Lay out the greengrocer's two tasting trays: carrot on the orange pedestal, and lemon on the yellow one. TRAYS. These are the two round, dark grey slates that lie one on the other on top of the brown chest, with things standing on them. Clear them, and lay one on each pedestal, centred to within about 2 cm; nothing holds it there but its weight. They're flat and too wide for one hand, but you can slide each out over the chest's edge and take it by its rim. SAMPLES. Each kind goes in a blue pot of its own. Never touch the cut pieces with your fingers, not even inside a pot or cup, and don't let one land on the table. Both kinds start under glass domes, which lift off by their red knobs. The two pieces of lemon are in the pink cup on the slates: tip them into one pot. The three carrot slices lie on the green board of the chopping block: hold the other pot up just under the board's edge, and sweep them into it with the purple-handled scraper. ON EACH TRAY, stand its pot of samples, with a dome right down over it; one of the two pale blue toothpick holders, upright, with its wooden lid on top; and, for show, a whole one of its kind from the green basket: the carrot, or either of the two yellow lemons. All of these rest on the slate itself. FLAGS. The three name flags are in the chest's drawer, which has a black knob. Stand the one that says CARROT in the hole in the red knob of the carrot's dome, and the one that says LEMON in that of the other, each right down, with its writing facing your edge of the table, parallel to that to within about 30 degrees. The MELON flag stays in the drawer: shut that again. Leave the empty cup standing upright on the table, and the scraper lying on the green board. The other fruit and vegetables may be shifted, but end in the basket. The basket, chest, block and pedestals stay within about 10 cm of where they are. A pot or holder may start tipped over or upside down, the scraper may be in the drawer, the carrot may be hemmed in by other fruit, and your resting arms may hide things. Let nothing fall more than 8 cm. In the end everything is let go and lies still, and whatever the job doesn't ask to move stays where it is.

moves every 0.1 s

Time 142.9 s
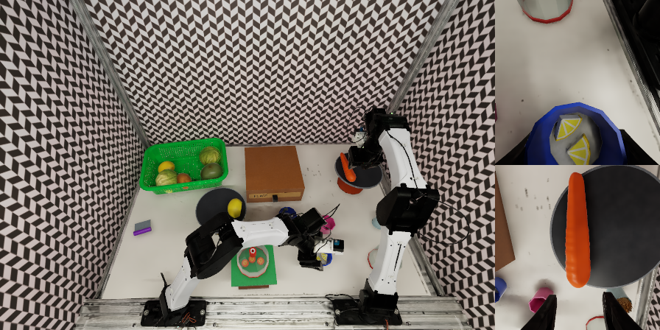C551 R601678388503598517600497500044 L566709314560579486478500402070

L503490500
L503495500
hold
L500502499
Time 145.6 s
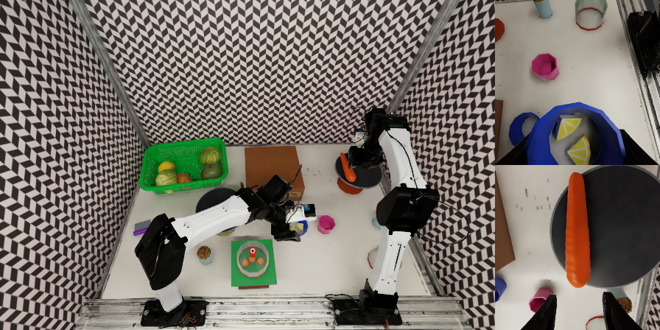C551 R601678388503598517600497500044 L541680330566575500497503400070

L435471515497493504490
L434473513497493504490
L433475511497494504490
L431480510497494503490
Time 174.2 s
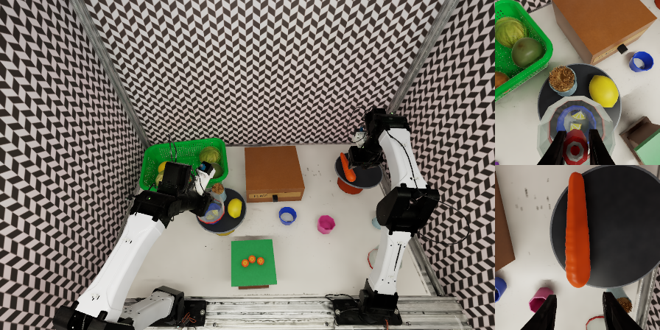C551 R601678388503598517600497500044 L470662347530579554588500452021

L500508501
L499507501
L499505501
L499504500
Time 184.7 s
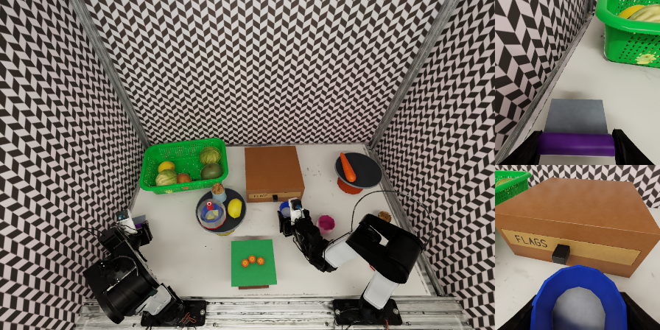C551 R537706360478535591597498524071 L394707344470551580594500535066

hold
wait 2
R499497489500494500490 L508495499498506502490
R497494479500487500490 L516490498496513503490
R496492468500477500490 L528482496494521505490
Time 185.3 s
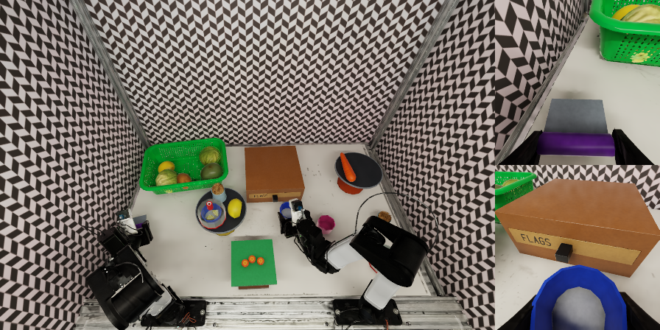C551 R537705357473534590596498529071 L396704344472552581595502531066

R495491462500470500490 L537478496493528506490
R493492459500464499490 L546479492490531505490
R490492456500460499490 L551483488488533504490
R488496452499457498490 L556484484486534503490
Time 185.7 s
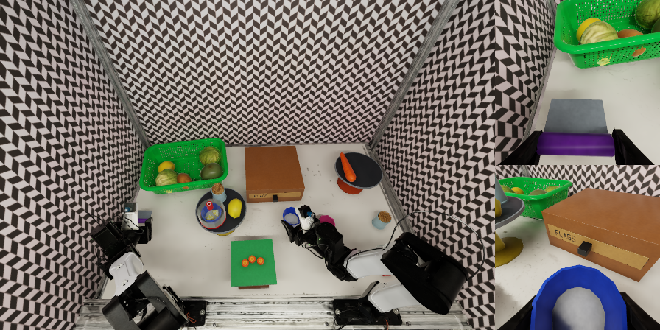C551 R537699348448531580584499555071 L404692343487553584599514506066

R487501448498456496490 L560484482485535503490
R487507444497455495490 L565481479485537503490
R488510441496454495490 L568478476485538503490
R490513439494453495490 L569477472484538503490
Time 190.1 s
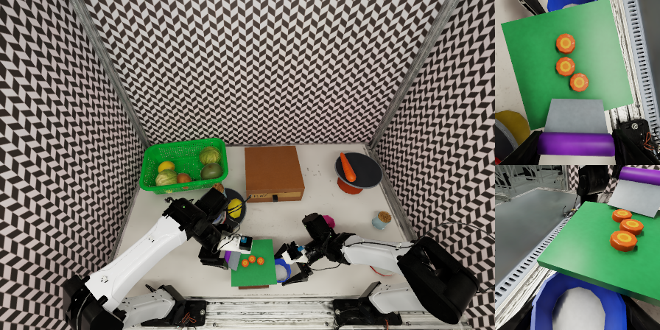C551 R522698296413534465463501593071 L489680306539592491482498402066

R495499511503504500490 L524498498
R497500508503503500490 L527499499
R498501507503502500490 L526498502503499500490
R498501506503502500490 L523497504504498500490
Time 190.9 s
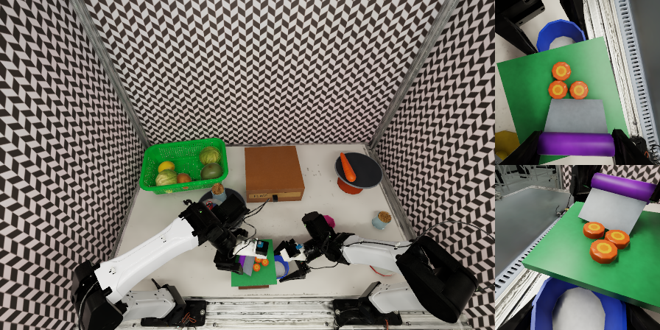C551 R520698299412535468466498594071 L500680303539591489481497402066

L513497505504499500490
L513497505504499500490
L513497505505499500490
L511497505505499501490
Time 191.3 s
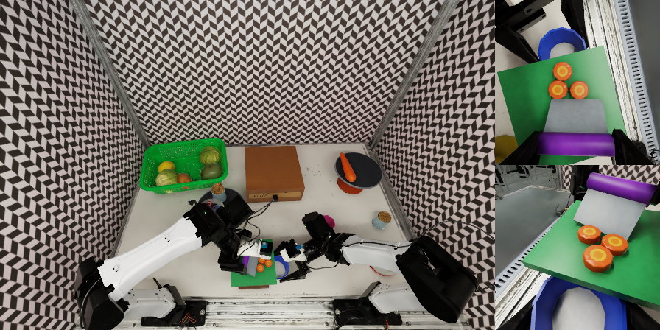C551 R521699298412535469466498594071 L502680302540591490481497402066

L509497506505500501490
L506497507504499500490
L505498507504500500490
L504498507504500500490
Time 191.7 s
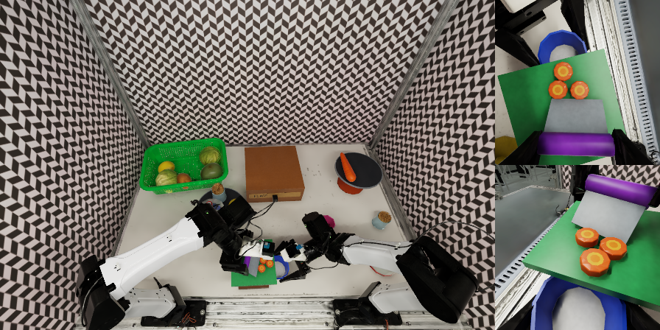C551 R521698298412535469466498594071 L503680302539591490481497402066

L504498507504500500490
L504498506504500500490
L503498505504500500490
L502498503
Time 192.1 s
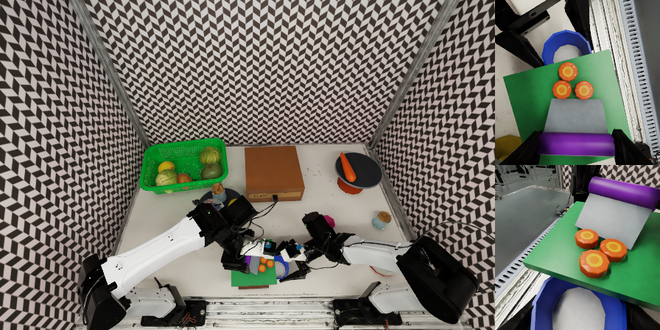C551 R521698298412535469466498594071 L504680303538592492481500402066

L502498502
L501497501
L501498500
L501498499
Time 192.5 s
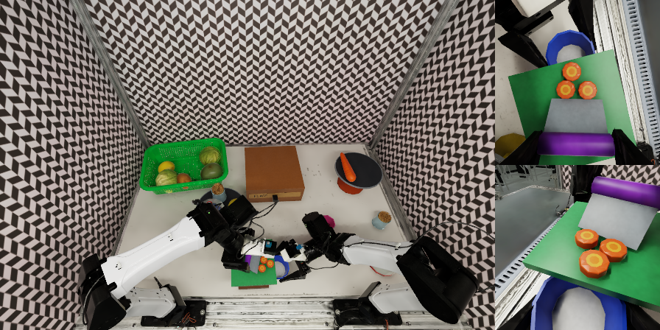C551 R521698298412535469466498594071 L504680304538592494481501402066

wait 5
R502499496
R505499492
R504499493 L505499498
R502500496 L510499497
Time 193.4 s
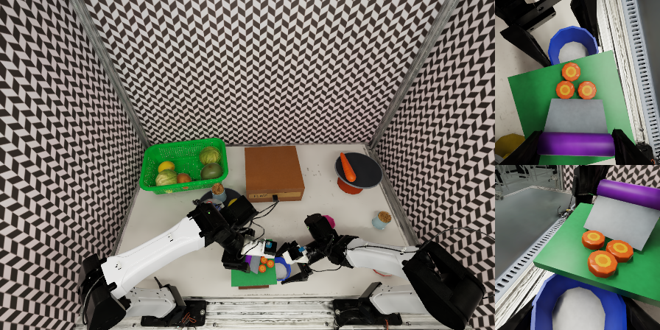C551 R522698297411534469466497594071 L505680303539592494481501402066

L514499497
R500502499 L516501498
R500502499 L515502499
R500502499 L515503500
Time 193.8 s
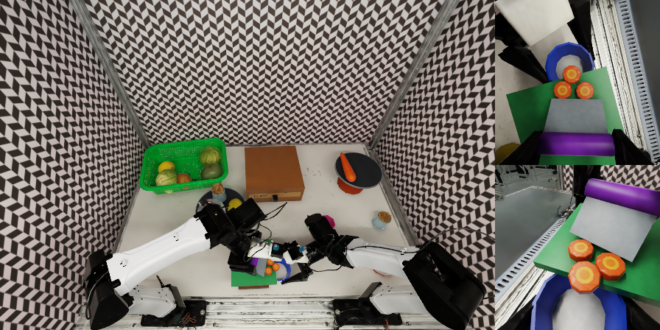C551 R522698297411534469466497594071 L510679302539592492479500402066

R500502499 L514503501
R500502499 L514502502
L510502503
L509502503
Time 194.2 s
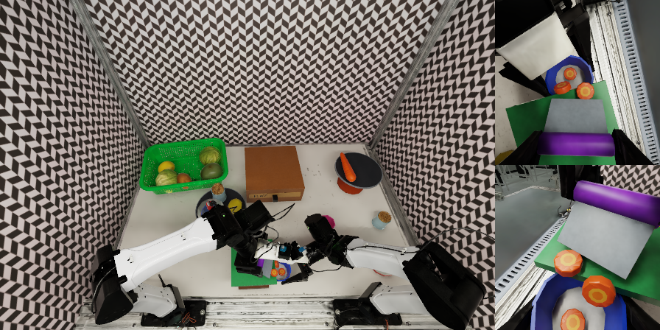C551 R522698297411534469466498594071 L514679301539591492480500402066

L508503503
L509503502
L509503503
L509503503
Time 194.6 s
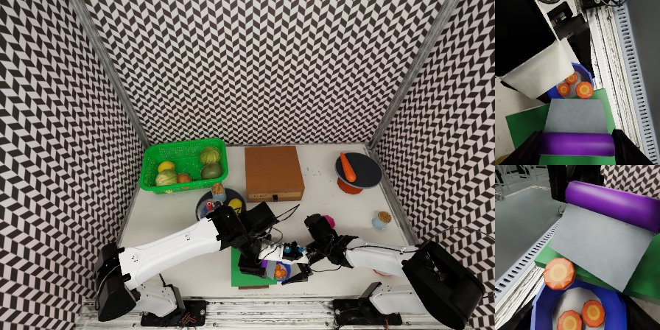C551 R522698297412535469466498594071 L516679300539592492480500402066

L509503503
L507503503
L505503504
L502502505
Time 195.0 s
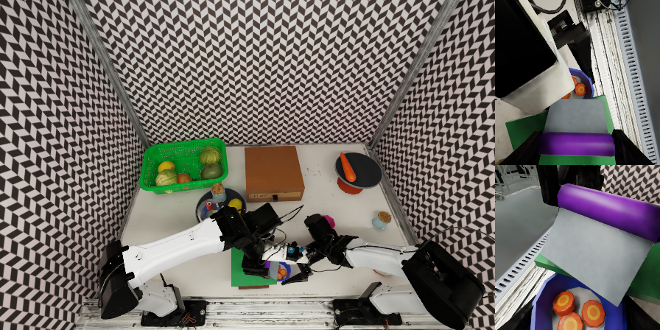C551 R522698297412535469466498594071 L518679300539592492480500402066

L501502505
L501503504
L501503504
L501503504
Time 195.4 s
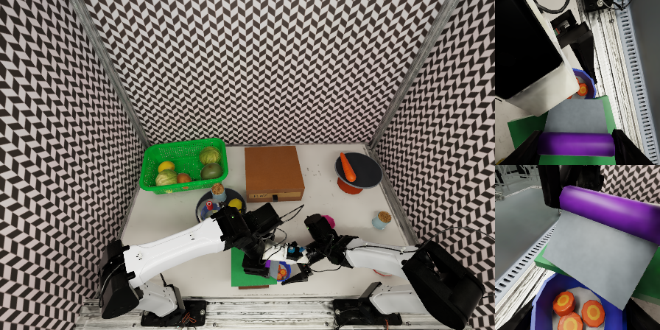C551 R522698297412535469466498594071 L518679300539592493481500402066

L500502503
hold
hold
hold
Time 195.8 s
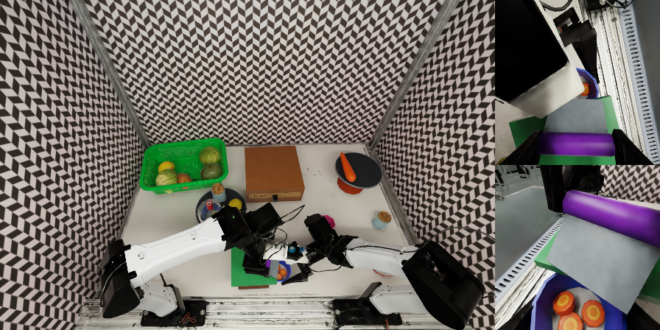C551 R522698297412535469466498594071 L518680301539592494481501402066

hold
hold
hold
R506499500 L494493501
R512499501 L489486502
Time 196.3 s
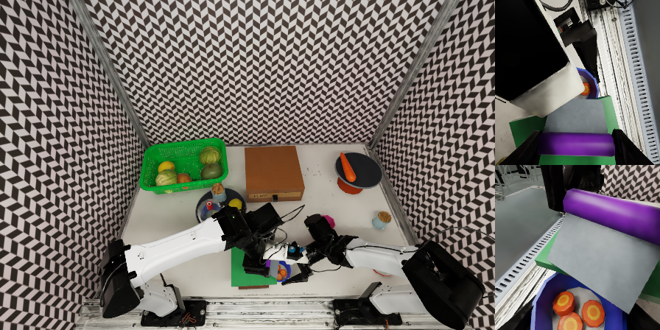C551 R522699296412535468466499594071 L518679301538592494481501402066

R518499501 L485482501499500497490
R521496500 L482481501499499495490
R521493498501498502490 L481486498498498489490
R520491497501497503490 L482491495497497485490
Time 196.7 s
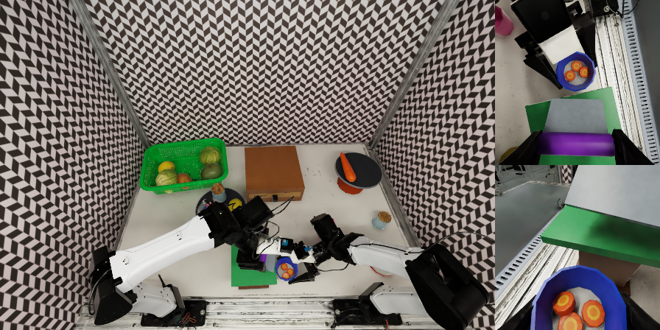C551 R528700298412538471469500595071 L514674303545589496485503401066

R520490499501498504490 L484499494496497484490
R520489500500500504490 L489499496496497482490
R524484509500506504490 L494497498497498481490
R528478517500511504490 L496497499497498481490
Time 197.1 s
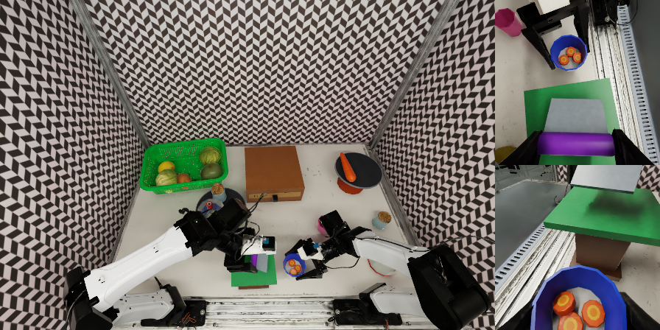C551 R535699302411539477474499597071 L508675303557582498492503400066

R533471527501517505490 L497497499497499481490
R535467531500519505490 L497498499497499481490
R537465532499520505490 L497499498498499482490
R538464533499521504490 L497498498498499482490
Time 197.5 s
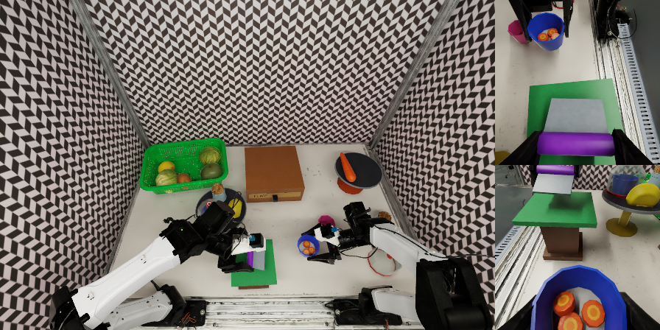C551 R547692317408538501499496600071 L505676304569572500498502400066

R538463534498521505490 L498499498499499481490
R538463535498522505490 L498501499498499481490
R537463537498522505490 L499503498498499483490
R538465540498522505490 L500503498498500484490
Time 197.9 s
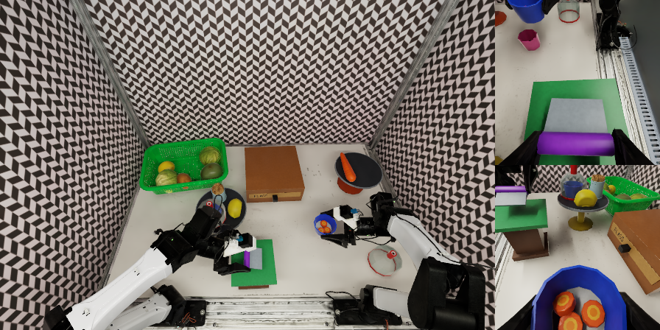C551 R561682332411538525525493597071 L502678305578562502503500400066

R539466542497523506490 L501503497499501486490
R540468545497524506490 L502505497499501487490
R541470548498525506490 L502506497500501489490
R543471551499525505490 L502507497500501491490
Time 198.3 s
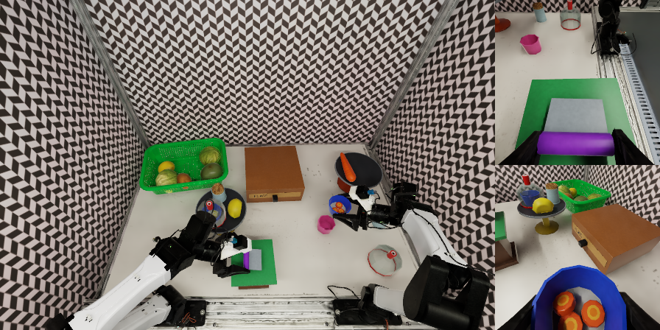C551 R573674346419537546548496587071 L502682304583555503504499400066

R546474553500526504490 L502508498500501493490
R549477555500527503490 L503508498500502494490
R551482556501528502490 L502505498500502495490
R553483557502529501490 L502502498500502496490
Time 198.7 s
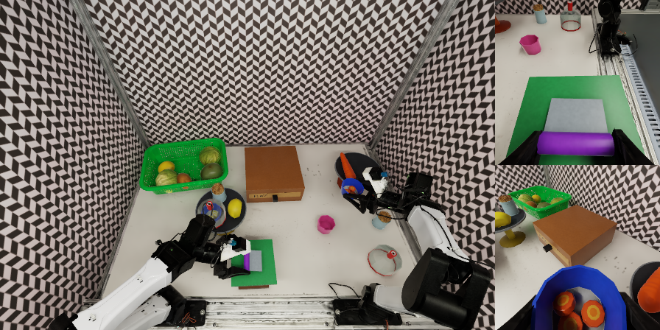C551 R586670362433536565569500572071 L502684305585553503504500400066

R551486554503527500490 L502500498500501497490
R550488550504526499490 L501500497500501497490
R546490544505523498490 L501501496499501497490
R544492540505522498490 L500502496
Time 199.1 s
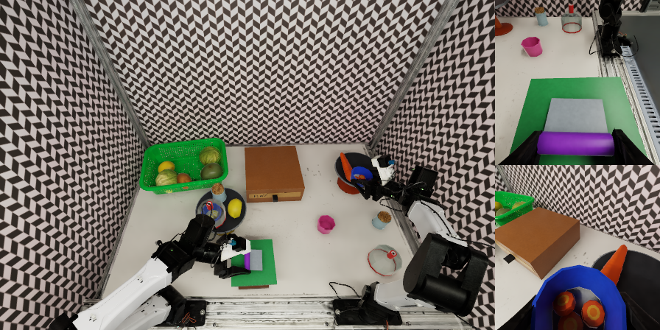C551 R599672376449537577584502554071 L502684305585552504505500400066

R542492536506521498490 L500501496
R541492535506520497490 L500499498
R538493531506518497490 L500498499
R535493528506516497490
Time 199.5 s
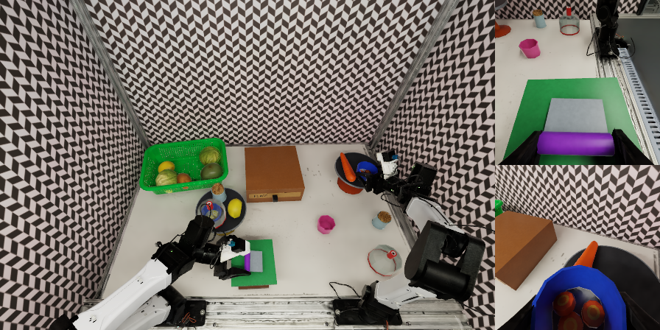C551 R608675385462538584592503540071 L502684304586550503503499400066

R532494524506514496490
R531494522507514496490
R527494519507511496490
R523495516507510496490
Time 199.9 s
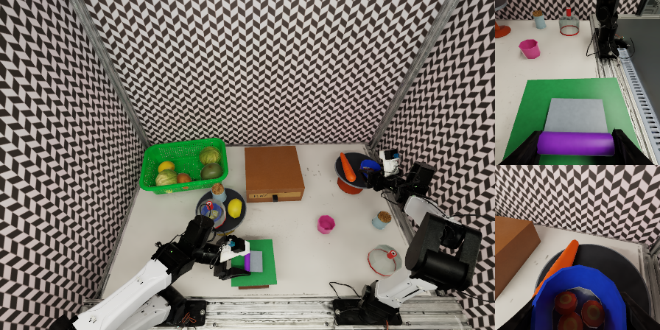C551 R613678390471538588595502530071 L502684304587550503503499400066

R519496513506508497490
R517498510506506497490
R514502508505505497490
R512507506505504497490
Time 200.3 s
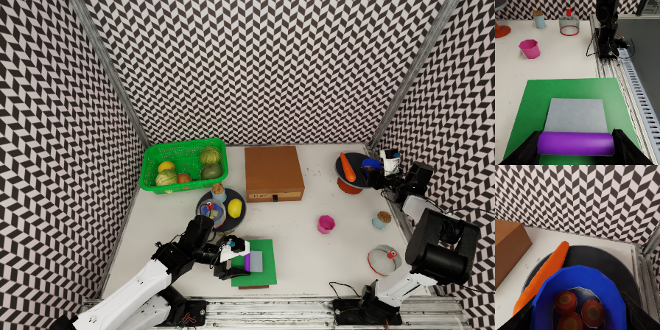C551 R616680392475537590596501526071 L502684304587550503503499400066

R511511504504504497490
R509515502504503498490
R509513502504503498490
R508510502504502497490
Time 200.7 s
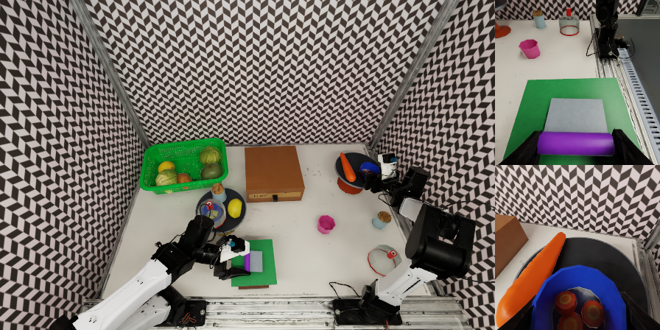C551 R617686392476537590597501525071 L502684304587550503503499400066

R508507502505502497490
R508506502505502497490
R508504502504502497490
R508500502504502497490
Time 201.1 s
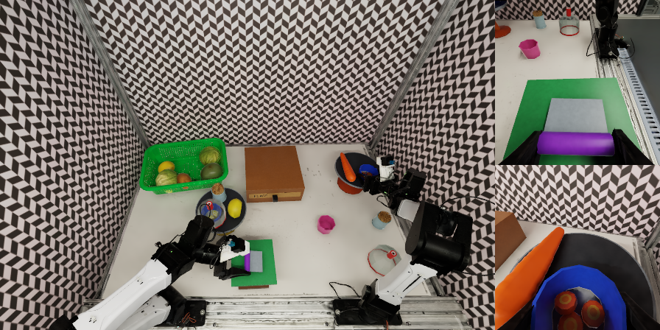C551 R617689393476536590597501526071 L502684304587550503503499400066

R507498501503502498490
R507498501503502498490
R507498500503502498490
R507498500503502498490
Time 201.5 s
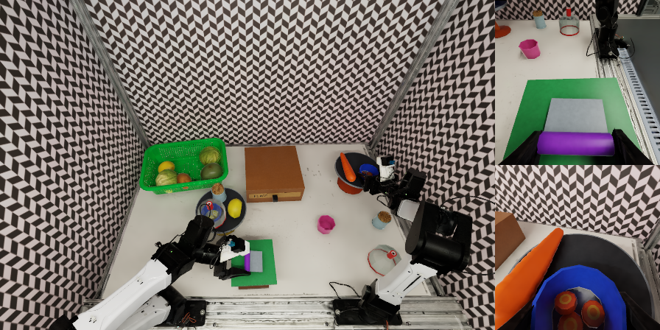C551 R617689393477535591597500525071 L502684304587550503503499400066

R506498500502502498490
R505499501
R502499501
hold
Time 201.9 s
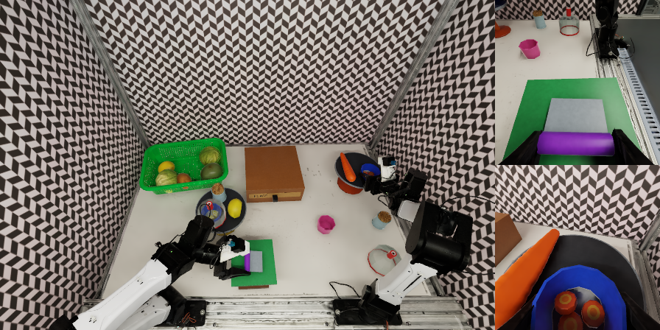C551 R619688393478534591597498524071 L502684304587550502503499400066

hold
hold
hold
R500500499500500500518 L500500500500500501516
R500500499500500500518 L500500500500500501516
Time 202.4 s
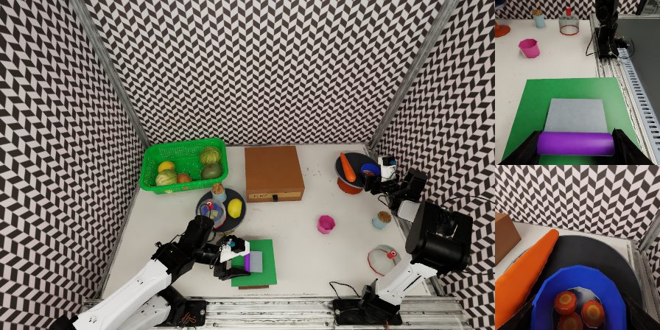C551 R619688393479534592597498523079 L502684304586550502503499400073

R500500499500500500516 L500500501500500500515
hold
hold
hold
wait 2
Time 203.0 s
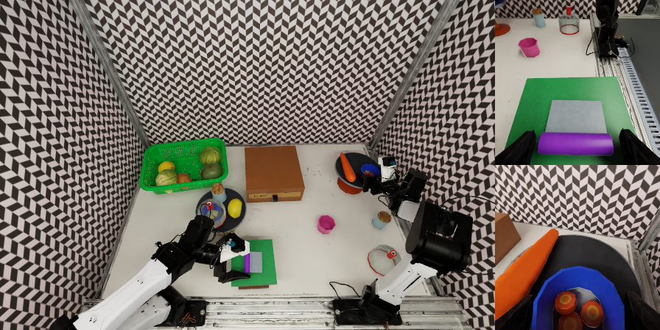C551 R619688393479534592597498523087 L502684304586551502504498400080

hold
hold
R502493490 L497495500
R505487479 L492491500
R506480471 L489487499
